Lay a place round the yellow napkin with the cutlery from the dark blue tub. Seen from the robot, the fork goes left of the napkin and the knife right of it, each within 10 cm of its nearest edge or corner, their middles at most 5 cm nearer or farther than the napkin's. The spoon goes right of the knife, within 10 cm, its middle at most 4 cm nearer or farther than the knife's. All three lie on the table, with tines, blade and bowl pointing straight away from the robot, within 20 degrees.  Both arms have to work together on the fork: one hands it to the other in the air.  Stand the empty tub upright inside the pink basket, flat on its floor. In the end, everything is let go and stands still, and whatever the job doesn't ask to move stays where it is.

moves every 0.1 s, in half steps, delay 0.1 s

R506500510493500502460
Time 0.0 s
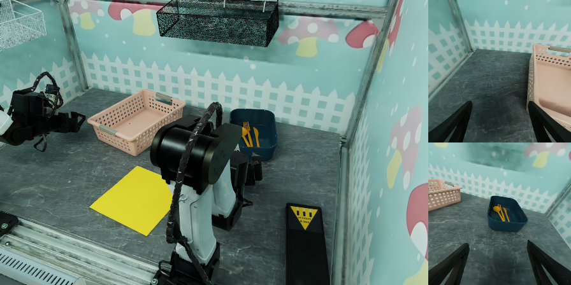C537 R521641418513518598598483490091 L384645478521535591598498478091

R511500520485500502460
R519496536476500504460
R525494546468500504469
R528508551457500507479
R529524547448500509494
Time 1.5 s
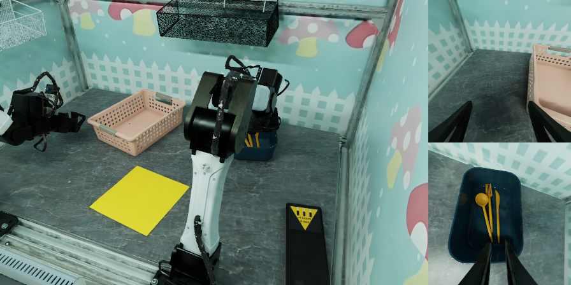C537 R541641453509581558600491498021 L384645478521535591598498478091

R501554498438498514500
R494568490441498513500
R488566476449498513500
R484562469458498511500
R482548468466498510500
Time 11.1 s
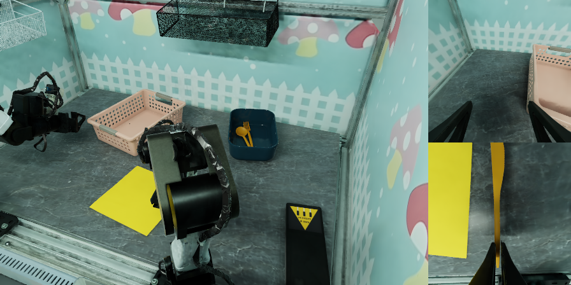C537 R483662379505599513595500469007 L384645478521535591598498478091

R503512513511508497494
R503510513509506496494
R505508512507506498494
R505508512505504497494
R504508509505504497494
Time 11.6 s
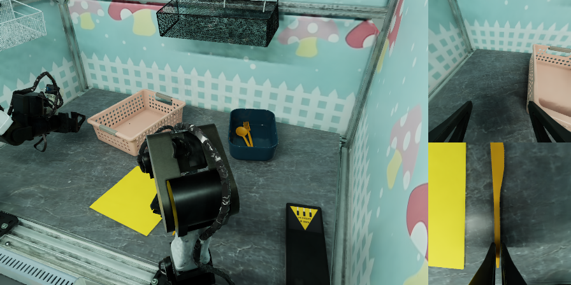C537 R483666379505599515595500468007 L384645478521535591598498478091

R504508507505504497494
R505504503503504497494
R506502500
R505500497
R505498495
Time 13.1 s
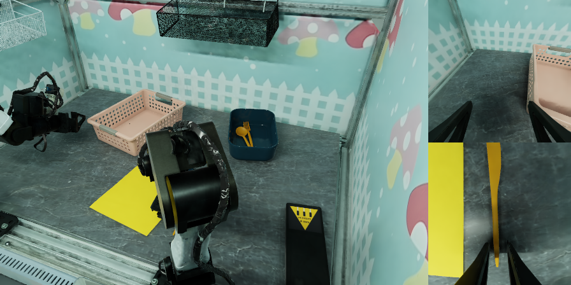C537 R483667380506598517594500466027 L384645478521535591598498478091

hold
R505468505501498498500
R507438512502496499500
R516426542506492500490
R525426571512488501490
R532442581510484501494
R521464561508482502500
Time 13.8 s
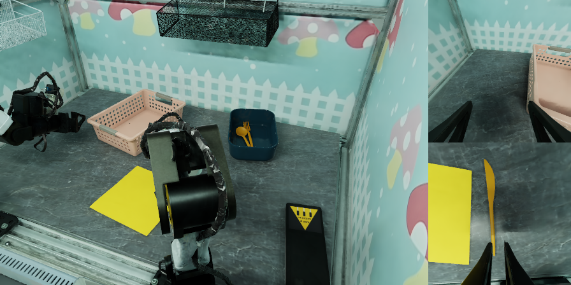C537 R488656386508598518594499466017 L384645478521535591598498478091

R518468565510478503500
R520466574512476503500
R525458592514476504500
R516462581515480504500
R516466581515478504500
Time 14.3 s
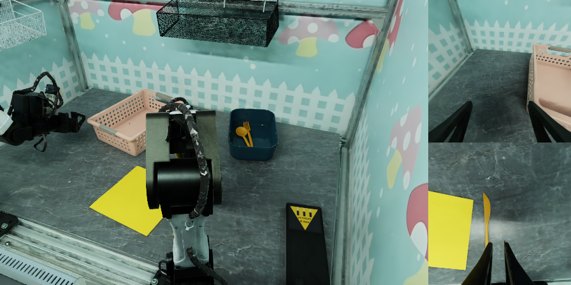C537 R495651396508598520596497473017 L384645478521535591598498478091

R518468586515478506500
R528464603517478505500
R520468586517480505500
R518470586517478505500
R523472593519476505500
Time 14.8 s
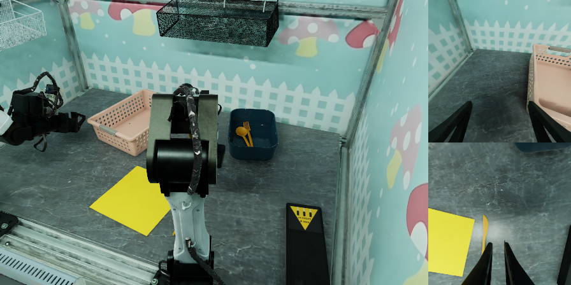C537 R501648407506597523598498481017 L384645478521535591598498478091

R531472608522476504500
R521476591520480503500
R521478593522478504500
R525478600522478504500
R535478615524478504500
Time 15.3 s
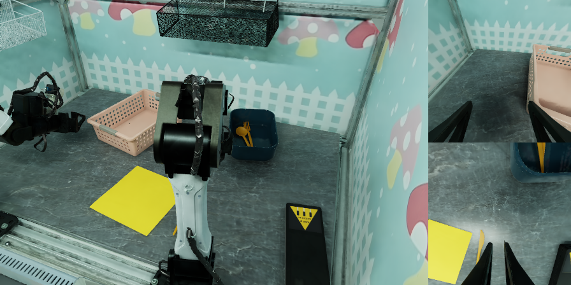C537 R507647420503597525599499489017 L384645478521535591598498478091

R526480596522482504500
R524480595524480502500
R526480598524478502500
R536480613524478502500
R528482595522482502500
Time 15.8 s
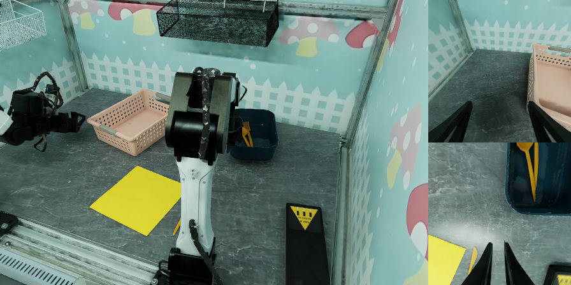C537 R514647434501595530600500497017 L384645478521535591598498478091

R527482592522480502500
R528480595522478504500
R536480611524476504500
R529484586520482503500
R524488579518480503500
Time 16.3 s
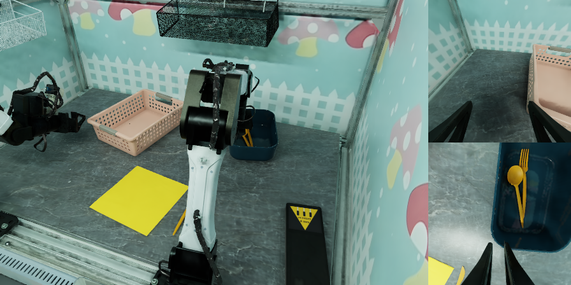C537 R521647449499593536600499505017 L384645478521535591598498478091

R523488583517478505500
R533486602520476503500
R528490580518482503500
R522510564515482504500
R516522556514482504500
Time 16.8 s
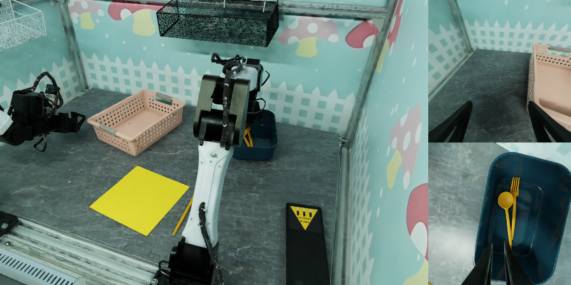C537 R527648461496592539599499513017 L384645478521535591598498478091

R518526565515482504500
R518526563517484505500
R512510549515486504500
R508504539518488503500
R504500538518490503500
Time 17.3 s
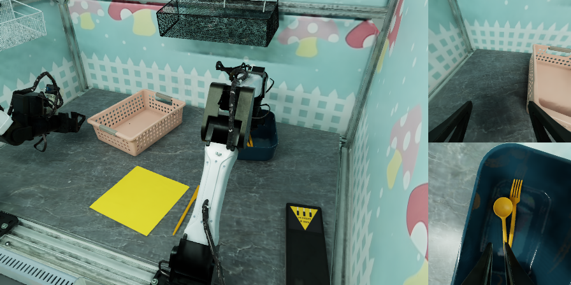C537 R530655466493592539598500518017 L384645478521535591598498478091

R502504538518492503500
R505510536518492503500
R505514536516492502500
R503518534515492504500
R506518533515492504500
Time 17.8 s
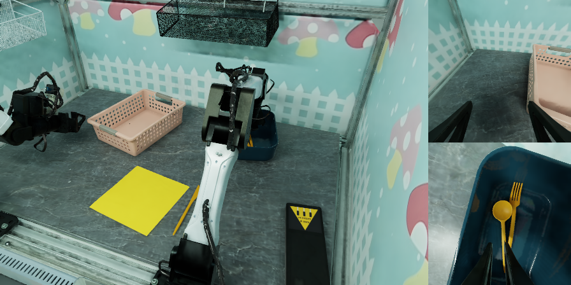C537 R530657468493591540598499520017 L384645478521535591598498478091

R506516533515492504500
R506510531515494504500
R504506530514494504500
R503502528514494504500
R501500527514494504500
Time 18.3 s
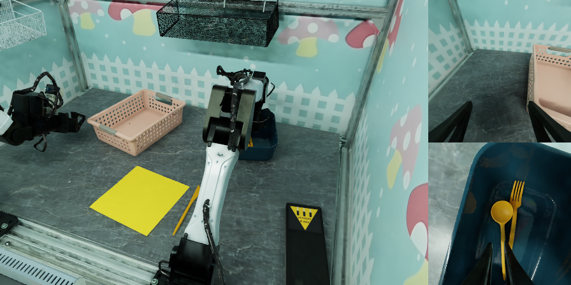C537 R530660468492591540598500520017 L384645478521535591598498478091

R501496527516494502500
R503494528516494502500
R502496523512494501500
R504496518510496503500
R501498511506498502500
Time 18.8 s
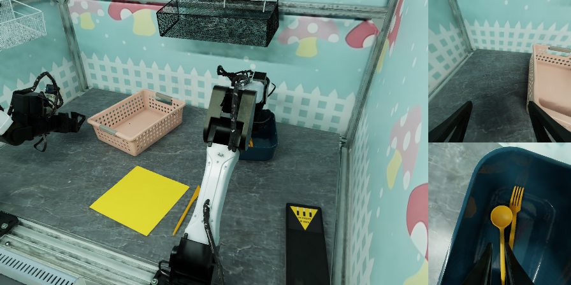C537 R530660471490589544597500522017 L384645478521535591598498478091

R500496508
R500492506
R499494502
R499496502
R499496502
R500496500
hold
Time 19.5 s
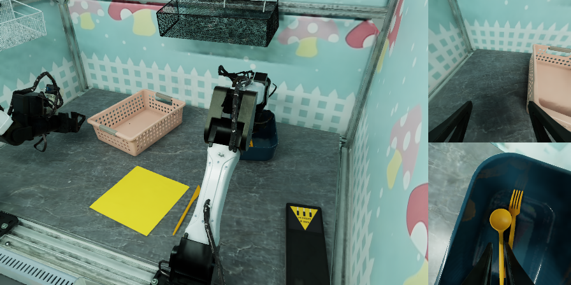C537 R531659472489588546597500523017 L384645478521535591598498478091

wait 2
R502510501
R506520502
R506522502
R506526502
R504526501
R504526499
R503530497
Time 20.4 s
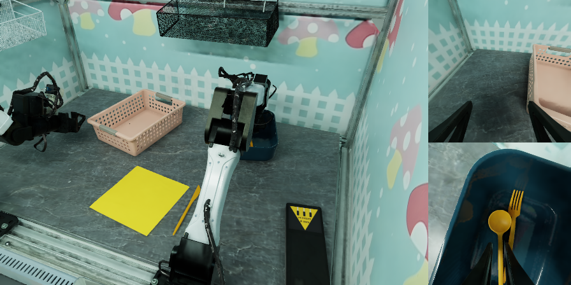C537 R531661473490588547597499523017 L384645478521535591598498478091

R502536494
R502536492
R502536492
R502530492
R502524492
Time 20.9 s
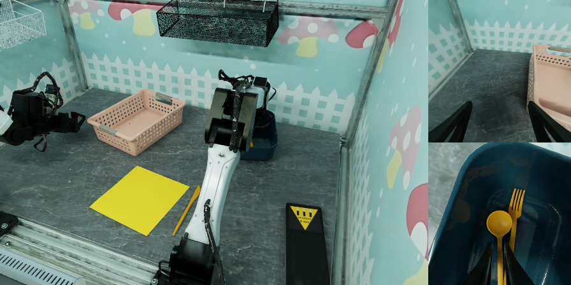C537 R531664473490588547597499523017 L384645478521535591598498478091

R502520492
R502520492
R502520492
R502520492
R502520492
R502514494
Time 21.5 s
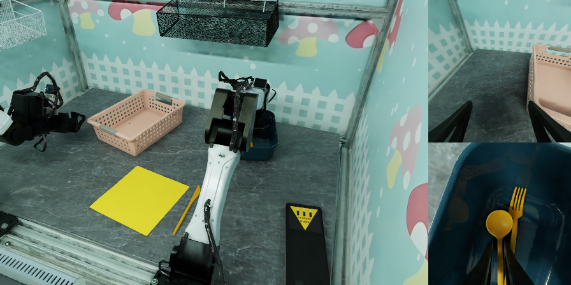C537 R531666473490588546597500523017 L384645478521535591598498478091

R501506496
hold
hold
hold
R501502496
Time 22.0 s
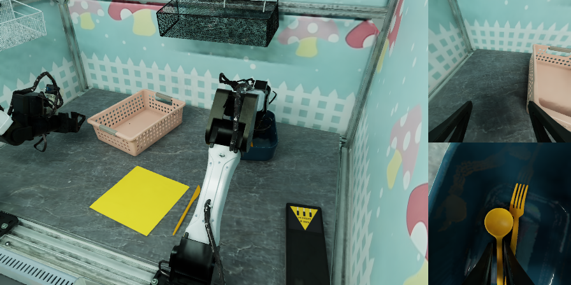C537 R531666473489588547597500523017 L384645478521535591598498478091

R499502496498500499483
R499502498498500499483
R501502496499500498493
R501502496499500498493
R501502496499500498493
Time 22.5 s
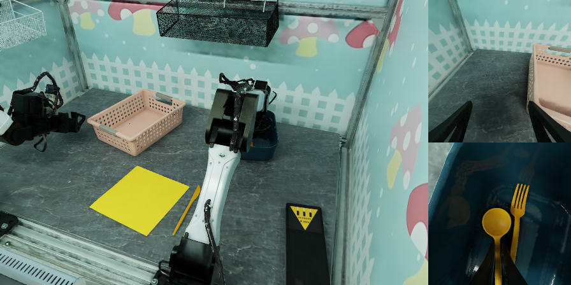C537 R531666473489588547597500523008 L384645478521535591598498478091

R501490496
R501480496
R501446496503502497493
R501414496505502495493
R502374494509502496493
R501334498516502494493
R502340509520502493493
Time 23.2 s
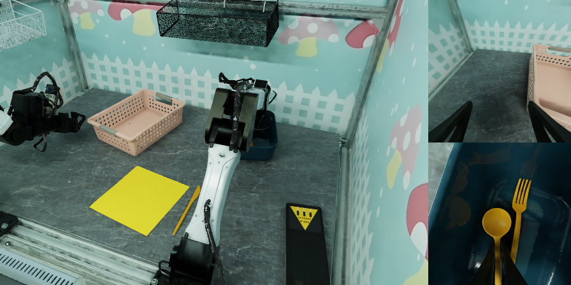C537 R531663470489589544597501523008 L384645478521535591598498478091

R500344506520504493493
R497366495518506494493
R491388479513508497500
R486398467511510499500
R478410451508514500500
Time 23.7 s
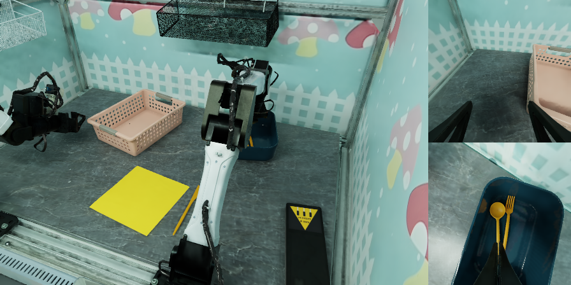C537 R530647468492587549598497521000 L384645478521535591598498478091

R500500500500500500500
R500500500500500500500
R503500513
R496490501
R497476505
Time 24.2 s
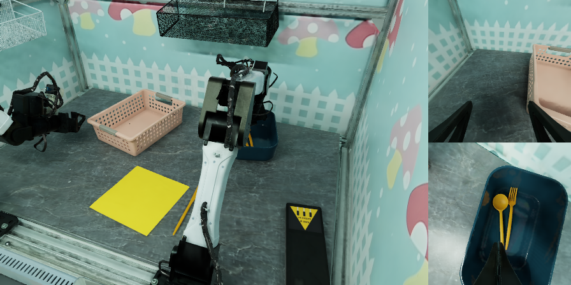C537 R530648465492588546598498520000 L384645478521535591598498478091

R498474506
R498474506
R497492518506498500518
R499508527504498499518
R499518533504498499513
R500524537
R499524533504498501500
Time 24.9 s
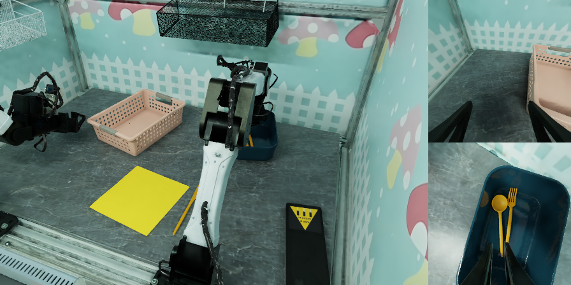C537 R530651466492588546598499520018 L384645478521535591598498478091

R501514533506498500500
R499506533508496500500
R498502532508496500500
R498504531508496500500
R496506530508496500500
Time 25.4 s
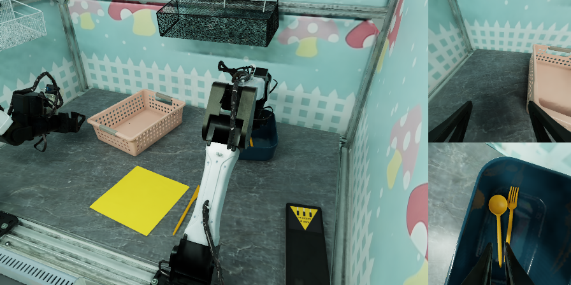C537 R531655469492589546598499520018 L384645478521535591598498478091

R495506528506496500500
R493500525506496500500
R494494523508498500500
R492490521506498502500
R493490519506498502500
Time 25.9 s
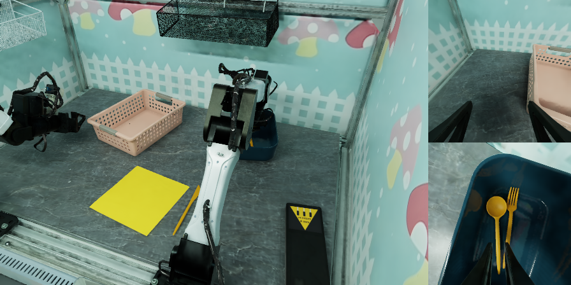C537 R532657470492588546598499521018 L384645478521535591598498478091

R491492518506498502500
R490496514
R491496512
R491496512
R494496507
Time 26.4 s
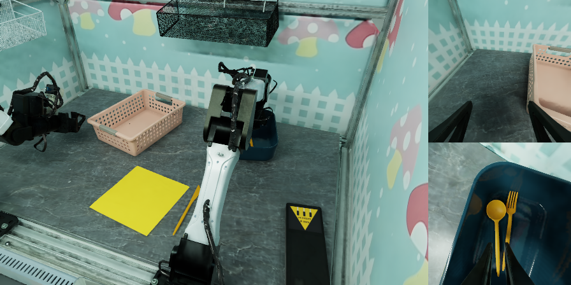C537 R531656472491588547598498521018 L384645478521535591598498478091

R497498505
hold
hold
hold
R499514502
R498528501498498499500
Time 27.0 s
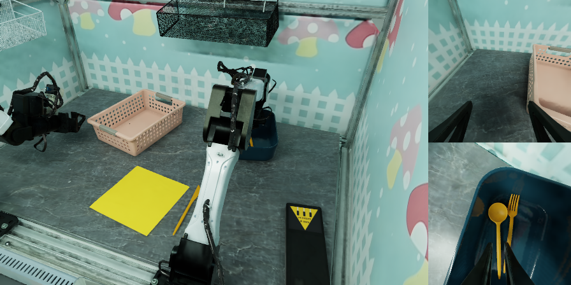C537 R531656473491587548598498522018 L384645478521535591598498478091

R498538501
R495536497
R495534495
R496530493
R498530493
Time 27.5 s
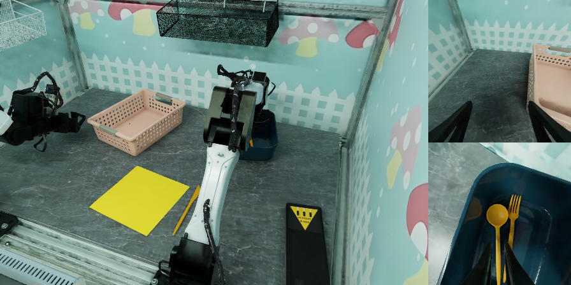C537 R531660474491587549597498522018 L384645478521535591598498478091

R496534491
R496534491
R497536489
R497534489
R496528491
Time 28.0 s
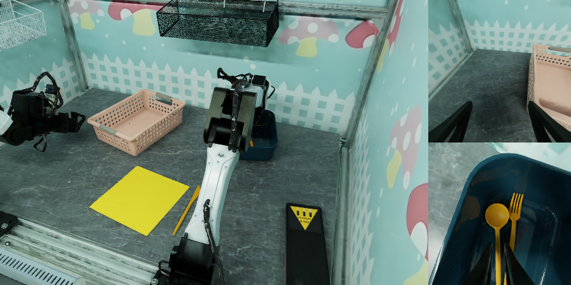C537 R531663474491587549597498522018 L384645478521535591598498478091

R496524491
R496520491
R497516489
R497516489
R495518488
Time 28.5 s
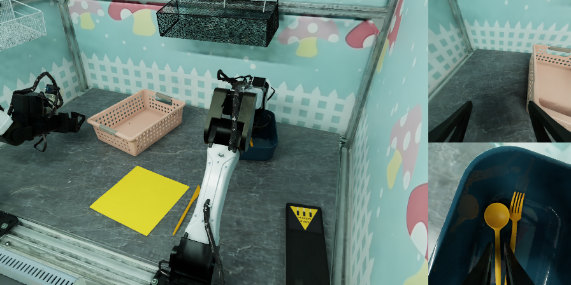C537 R531664474491587549597498522018 L384645478521535591598498478091

R497514489
R498508493
hold
hold
hold
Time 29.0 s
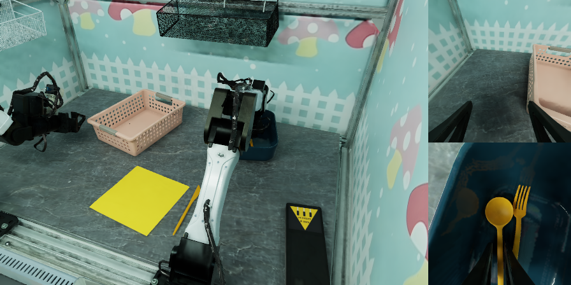C537 R530666473490588547597499522018 L384645478521535591598498478091

R500502500
R500508500
R500508500
R500506500
R501506498
R501506498
R501506498498500499483
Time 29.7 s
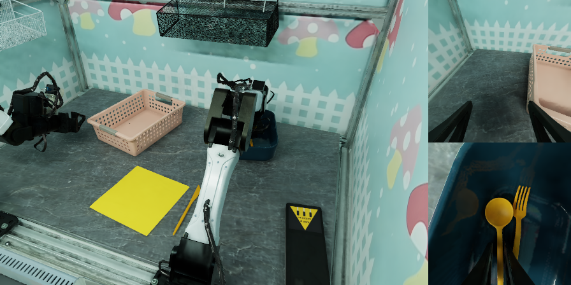C537 R530666473490587548597499522018 L384645478521535591598498478091

R501506496498500501483
R501504496498500499493
R501506496498500499493
R501506496498500499494
R501504496
R501504496
R501504496
R501504496
R501504496
R501504496
R501504496
R501504496
R501504498
R501492496
R501480496
R501446496504502499494
R501412496506502500494
R501370496511502499494
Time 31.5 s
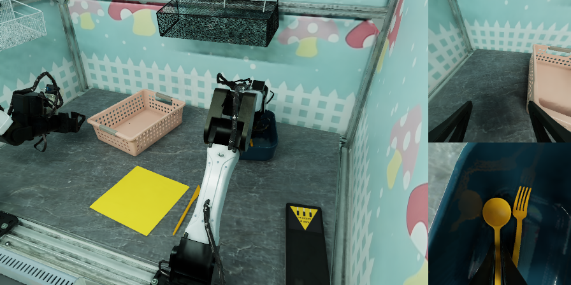C537 R530666473490588547597499523007 L384645478521535591598498478091

R501330498516504496494
R504334507520504495494
R507354514522504494494
R503372505520504495494
R500382494518506496494
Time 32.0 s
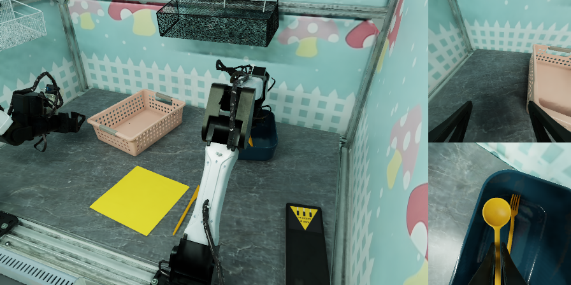C537 R529653471490587548597498523007 L384645478521535591598498478091

R495382480516508496494
R490376468518512496494
R482388452515516498494
R477402440515520498494
R475416437515522498494
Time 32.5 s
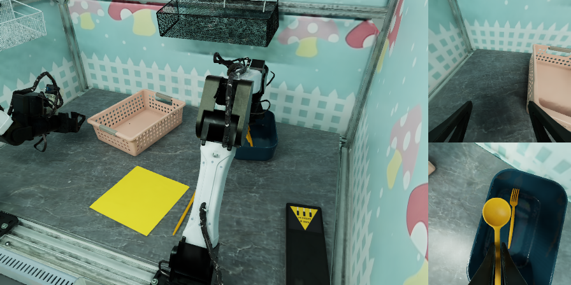C537 R526645460492588546598499518007 L384645478521535591598498478091

R477426440515524498494
R479428447517524498494
R481432447518524496494
R482436445518524496494
R480440443518526496494
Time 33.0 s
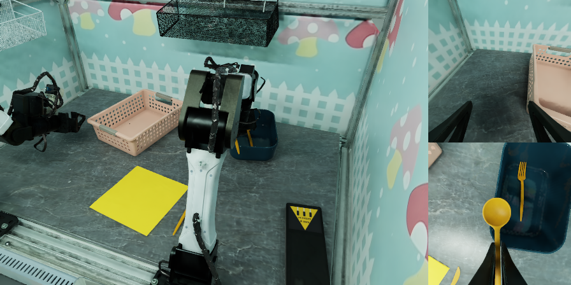C537 R519644442497590543600500508007 L384645478521535591598498478091

R489440470519520497494
R489444470519520497494
R488452466517522498494
R482460443515524498494
R487452465517520498494
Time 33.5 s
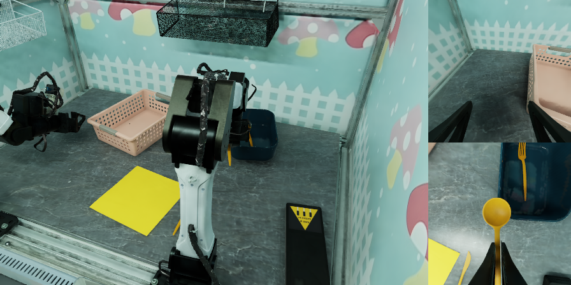C537 R515644428501591541600500498007 L384645478521535591598498478091

R488454468518520496494
R487460463517522498494
R480472443515524498494
R489466464517520498494
R490468468517520498494
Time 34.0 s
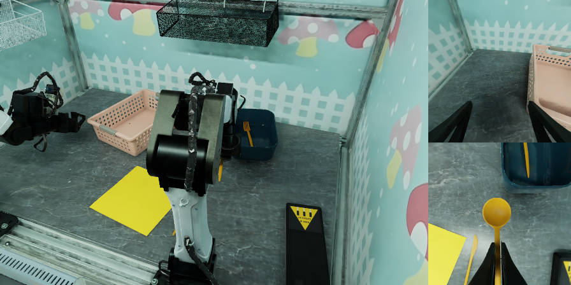C537 R510645415505591541599499489007 L384645478521535591598498478091

R489474464517522498494
R480486445515524498494
R487476465517520498494
R491482471519522499494
R490494466517522498494
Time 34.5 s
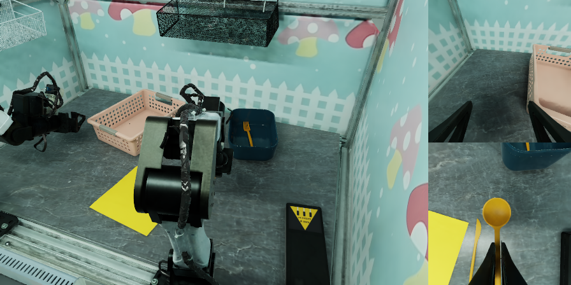C537 R505647404509591541598499481007 L384645478521535591598498478091

R483508448515524500494
R489494470516520500494
R496502484517520498494
R499516489517520498494
R493528486515518498494
